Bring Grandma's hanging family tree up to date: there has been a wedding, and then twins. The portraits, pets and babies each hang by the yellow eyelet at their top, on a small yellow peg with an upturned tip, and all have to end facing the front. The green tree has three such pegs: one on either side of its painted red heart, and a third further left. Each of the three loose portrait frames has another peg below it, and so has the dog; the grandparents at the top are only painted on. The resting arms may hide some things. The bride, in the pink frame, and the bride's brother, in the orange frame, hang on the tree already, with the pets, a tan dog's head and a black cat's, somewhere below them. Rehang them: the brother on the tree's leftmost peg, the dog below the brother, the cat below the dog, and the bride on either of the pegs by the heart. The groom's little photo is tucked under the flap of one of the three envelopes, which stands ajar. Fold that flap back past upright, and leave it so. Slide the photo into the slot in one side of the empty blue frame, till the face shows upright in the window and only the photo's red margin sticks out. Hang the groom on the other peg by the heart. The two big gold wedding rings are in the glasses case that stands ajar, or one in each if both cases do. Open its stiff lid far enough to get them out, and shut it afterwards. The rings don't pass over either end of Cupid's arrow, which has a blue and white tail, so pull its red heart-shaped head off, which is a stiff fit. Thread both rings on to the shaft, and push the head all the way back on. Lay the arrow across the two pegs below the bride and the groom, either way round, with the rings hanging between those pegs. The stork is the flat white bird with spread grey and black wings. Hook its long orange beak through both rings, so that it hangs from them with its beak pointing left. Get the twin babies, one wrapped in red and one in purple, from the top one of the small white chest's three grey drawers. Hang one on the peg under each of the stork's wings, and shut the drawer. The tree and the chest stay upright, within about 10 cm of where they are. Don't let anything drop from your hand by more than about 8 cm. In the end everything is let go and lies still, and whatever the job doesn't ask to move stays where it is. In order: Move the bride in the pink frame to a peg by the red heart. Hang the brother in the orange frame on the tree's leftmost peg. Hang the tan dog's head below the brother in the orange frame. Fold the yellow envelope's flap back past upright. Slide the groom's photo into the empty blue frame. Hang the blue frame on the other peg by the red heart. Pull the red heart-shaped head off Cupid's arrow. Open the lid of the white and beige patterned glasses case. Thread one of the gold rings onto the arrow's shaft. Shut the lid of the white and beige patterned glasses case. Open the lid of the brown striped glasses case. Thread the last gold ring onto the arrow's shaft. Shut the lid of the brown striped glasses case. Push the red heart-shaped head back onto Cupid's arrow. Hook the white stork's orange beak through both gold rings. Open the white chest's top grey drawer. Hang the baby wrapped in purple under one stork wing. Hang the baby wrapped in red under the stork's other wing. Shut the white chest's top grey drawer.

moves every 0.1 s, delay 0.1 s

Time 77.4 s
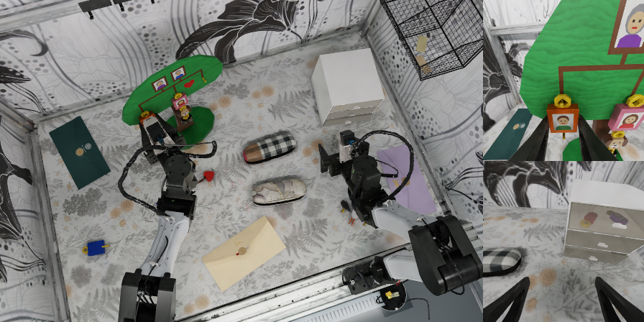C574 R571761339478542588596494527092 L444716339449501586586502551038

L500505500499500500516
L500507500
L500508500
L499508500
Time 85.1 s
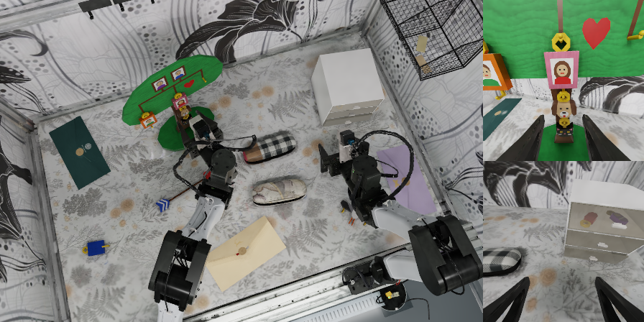C574 R571761339478542588596494527092 L466733347446499584584503554053

L495501507
L495500507
L495500508
L495500508
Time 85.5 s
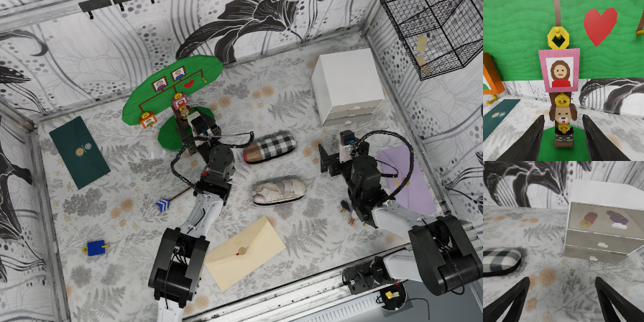C574 R571761339478542588596494527092 L465733350446500584584503554053

L496500505
L497501502
hold
hold
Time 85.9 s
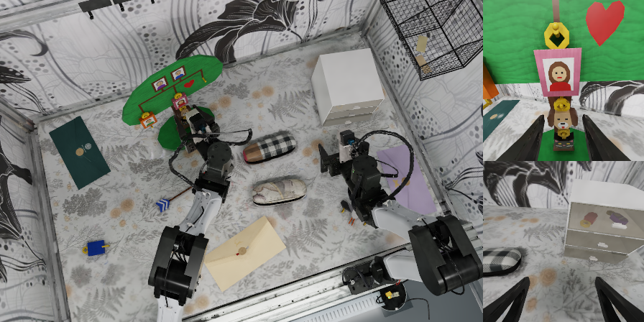C574 R571761339478542588596494527092 L464733351446500584584503554053

hold
L499500500500500498460
L499500500500500498460
L499500500500500499461
L499500500500500499461
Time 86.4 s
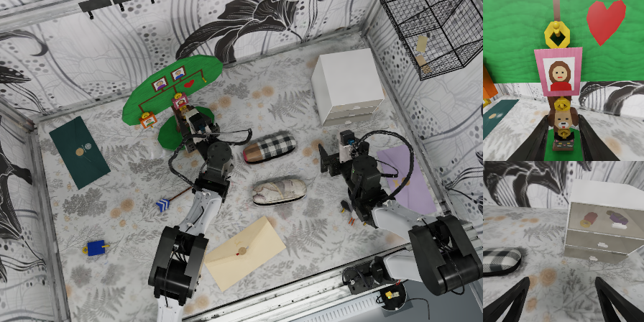C574 R571761339478542588596494527092 L464734351446500584584502554039

L499500500500500500461
L499498500
L499495500501499500490
L499494500502500501490
L499493499
L500493498503501502490
L500493497504501502490
L501494496504502503490
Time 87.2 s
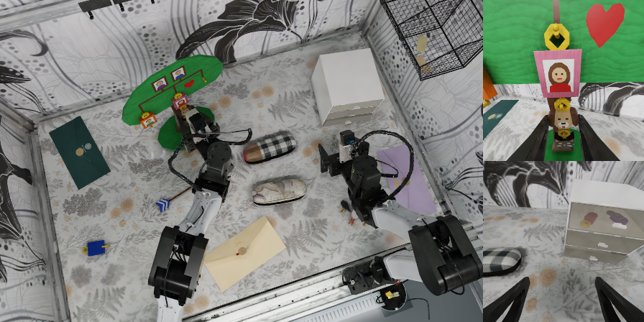C574 R571761339478542588596494527092 L464733352447499585585502553039

L501497494504502503490
L501499493504503504490
L502499492504504504490
L503498492505505505490
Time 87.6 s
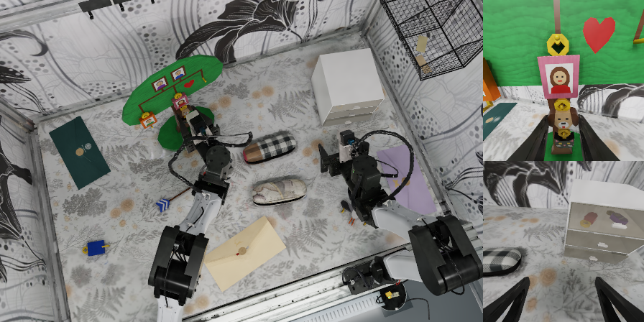C574 R571761339478542588596494527092 L465732351449496586586502551039

L503497491505505505490
L505492488505503504490
L507489485504502503490
L511485482503501502490
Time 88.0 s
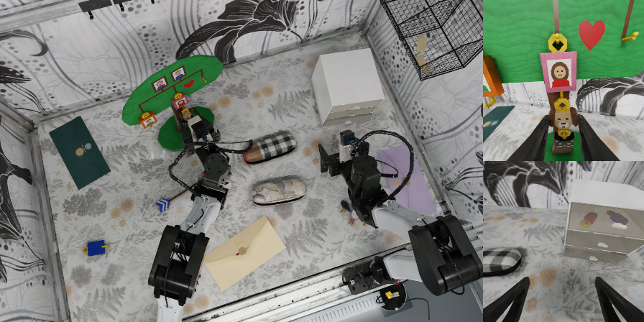C574 R571761339478542588596494527092 L465733349452492587588504548039

L513479478503501501490
L503478469502498499490
L489478462502495497490
L483480466502494497490
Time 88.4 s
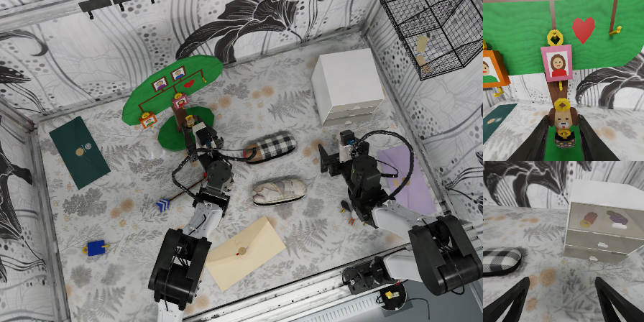C574 R571761339478542588596494527092 L467734344454494588588507547039

L478487466501493496490
L474494465499492496490
L474497466499492496490
L471494472499492496490
